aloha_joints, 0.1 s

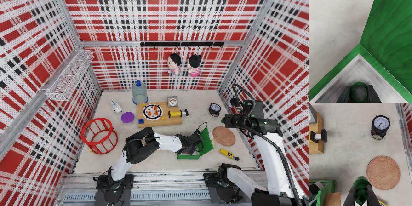R joints -9 54 65 -61 -5 -5, 248 -325 248, 63 0 -77, -3 -100 -2, 17. L joints -71 121 78 -14 -14 -20, 205 -159 21, 40 -42 -81, -73 -69 0, 26. Camera -140 91 837, 66 -2 -75, -2 -100 1
[-1.235, 2.105, 1.353, -0.237, -0.250, -0.345, 0.28, -0.153, 0.936, 1.134, -1.072, -0.096, -0.083, 0.18]

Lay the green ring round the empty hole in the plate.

[-1.235, 2.081, 1.376, -0.295, -0.250, -0.350, 0.15, -0.153, 0.936, 1.134, -1.072, -0.096, -0.083, 0.04]
